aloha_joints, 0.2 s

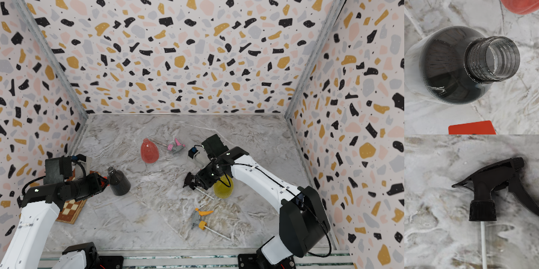R joints 33 89 68 -47 -14 -13, 275 -78 128, 19 41 -89, 77 -63 -12, 53. L joints 11 53 44 -49 21 -14, 243 285 158, 56 -27 -78, 17 -89 43, 23. Camera -129 -60 874, 65 -2 -76, -2 -100 1
[0.185, 0.930, 0.776, -0.854, 0.371, -0.247, 0.25, 0.572, 1.545, 1.186, -0.818, -0.240, -0.229, 0.58]

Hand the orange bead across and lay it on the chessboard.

[0.372, 1.220, 0.967, -1.122, 0.115, 0.250, 0.10, 0.658, 1.731, 1.384, -0.993, -0.036, -0.265, 0.56]
